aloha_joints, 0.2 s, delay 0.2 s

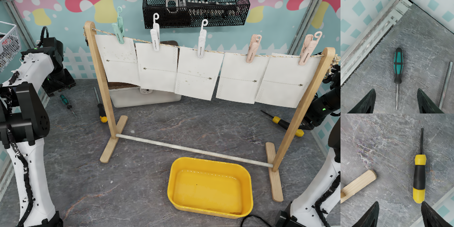R joints -32 110 91 -66 -19 -75, 354 -458 107, 24 23 -94, 69 -72 -1, 61. L joints 8 134 125 -56 -15 -29, 545 426 105, 36 31 -88, 64 -77 -1, 61. Camera -124 2 698, 67 -2 -75, -3 -100 0
[0.138, 2.340, 2.181, -0.974, -0.268, -0.498, 0.66, -0.551, 1.913, 1.584, -1.151, -0.336, -1.301, 0.66]

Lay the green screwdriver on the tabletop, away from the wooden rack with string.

[0.139, 2.352, 2.196, -0.973, -0.268, -0.503, 0.66, -0.551, 1.913, 1.584, -1.151, -0.336, -1.301, 0.66]
